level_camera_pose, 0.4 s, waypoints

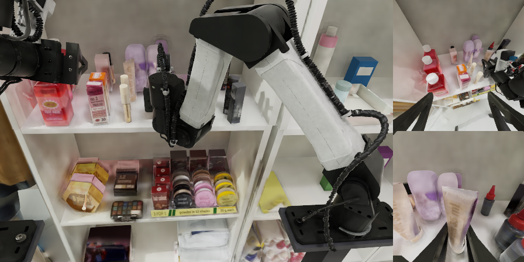R -68 363 677, -10 4 99, 99 -2 10, 29. L -249 229 496, 13 44 89, 99 0 -15, 94. Camera 420, 3 61 79, 100 -5 0
R483591419490504599599498510029 L438557374513544589599500485094

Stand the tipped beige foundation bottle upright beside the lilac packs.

R483591420490502599599497510060
